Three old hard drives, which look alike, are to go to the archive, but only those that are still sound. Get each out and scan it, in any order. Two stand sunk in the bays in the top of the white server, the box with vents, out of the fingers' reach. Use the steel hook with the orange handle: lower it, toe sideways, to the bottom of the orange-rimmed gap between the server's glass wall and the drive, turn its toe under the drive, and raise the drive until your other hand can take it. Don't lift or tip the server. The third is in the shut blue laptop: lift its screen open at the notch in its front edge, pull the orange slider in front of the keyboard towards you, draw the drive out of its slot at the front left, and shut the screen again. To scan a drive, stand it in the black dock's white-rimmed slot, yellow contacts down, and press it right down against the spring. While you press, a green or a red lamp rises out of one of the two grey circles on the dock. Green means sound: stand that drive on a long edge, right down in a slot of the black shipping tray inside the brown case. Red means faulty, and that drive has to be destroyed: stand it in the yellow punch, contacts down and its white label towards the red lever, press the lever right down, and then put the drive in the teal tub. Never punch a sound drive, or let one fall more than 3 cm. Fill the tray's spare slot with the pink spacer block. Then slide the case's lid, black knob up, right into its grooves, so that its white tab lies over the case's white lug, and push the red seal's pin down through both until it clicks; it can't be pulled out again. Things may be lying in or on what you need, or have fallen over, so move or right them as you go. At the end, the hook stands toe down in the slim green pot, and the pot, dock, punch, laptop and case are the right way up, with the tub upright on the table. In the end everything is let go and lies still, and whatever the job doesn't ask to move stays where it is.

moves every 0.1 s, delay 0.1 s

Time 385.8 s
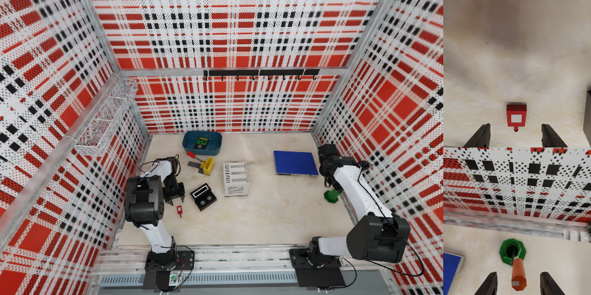C550 R633673347572568514518502402038 L444714342505597475595503530045

L505500484492500495500
L505501486493500495500
L504501487493501496500
L504501487493501496500
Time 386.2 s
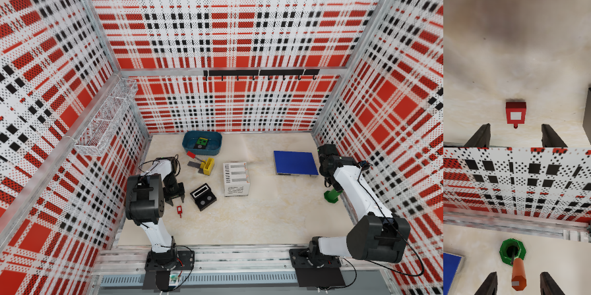C550 R633673347572568514518502402038 L444714341506596473595502530045

L504502489494500497500
L503502492496500498500
L502501495
L500501496
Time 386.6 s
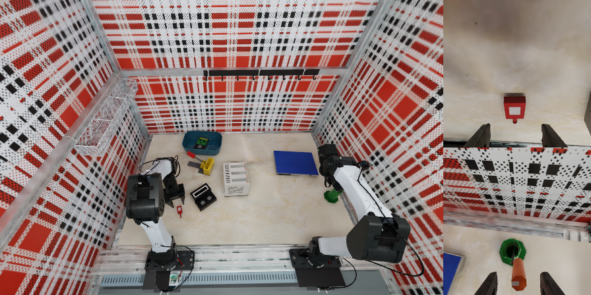C550 R633673347572568514518502402038 L445714339509595469595501530045

L500501497
L500501497
L500501498
L500501498
